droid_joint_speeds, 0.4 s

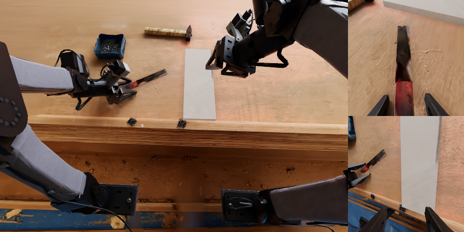R joints 9 97 81 -55 -24 16, 361 -97 149, 21 46 -86, 0 -88 -47, 53. L joints 14 112 52 -9 53 66, 374 191 13, 40 -72 -57, -88 -47 -3, 50. Camera 55 0 548, 36 4 -93, 4 -100 -3

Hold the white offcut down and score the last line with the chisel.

[0.00, 0.00, 0.00, 0.00, 0.00, 0.00, 0.40, 0.06, -0.35, 0.21, -0.66, 0.03, 0.11, 0.45]
